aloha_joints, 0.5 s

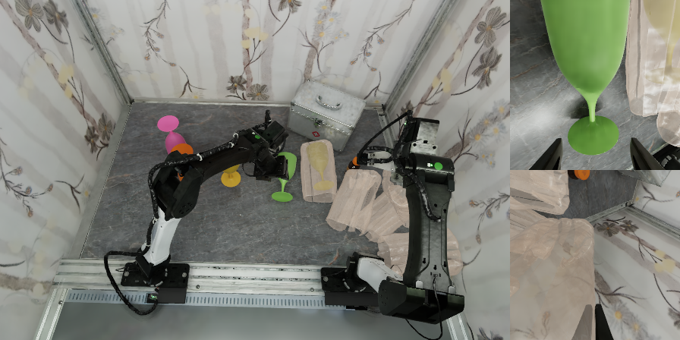R joints -8 61 79 -66 19 -97, 253 -393 313, 56 -41 -72, 79 1 61, 4. L joints -46 121 100 -48 16 -43, 309 -71 102, 3 -43 -90, -12 -90 42, 61. Camera -190 9 951, 53 0 -85, 2 -100 1
[-0.802, 2.107, 1.748, -0.842, 0.288, -0.743, 0.65, -0.143, 1.057, 1.373, -1.144, 0.330, -1.695, 0.05]

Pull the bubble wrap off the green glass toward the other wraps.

[-0.824, 2.181, 1.708, -0.727, 0.265, -0.777, 0.63, -0.051, 0.913, 1.056, -1.009, 0.365, -1.607, 0.00]
